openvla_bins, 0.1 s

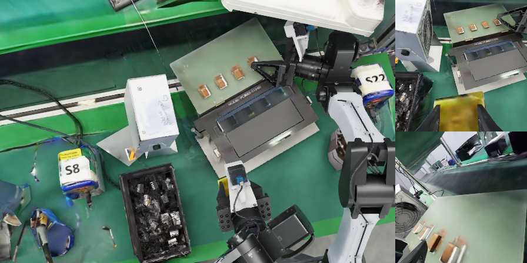R 155 -183 1087, -93 -27 25, 37 -61 70, 93. L 73 109 929, -20 -58 79, 97 -25 6, 44. Camera 1177, 0 -20 -98

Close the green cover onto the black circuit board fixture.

129 129 123 136 132 126 251 128 128 128 128 128 128 108
